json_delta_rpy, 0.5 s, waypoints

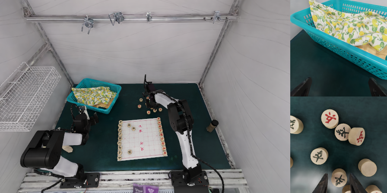R 490 -115 25, 37 6 -93, 14 -99 -1, 35. L 376 330 79, 88 21 -42, 24 -97 1, 93. Camera -127 -52 872, 64 -1 -77, -2 -100 0

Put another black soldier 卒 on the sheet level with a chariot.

{"right": {"position": {"x": -3.4, "y": -2.0, "z": -4.9}, "rotation": {"roll": -0.7, "pitch": 0.8, "yaw": -0.3}, "grip": 0.21}, "left": {"position": {"x": 0.1, "y": 0.0, "z": 0.2}, "rotation": {"roll": 0.1, "pitch": 0.0, "yaw": 0.0}}}
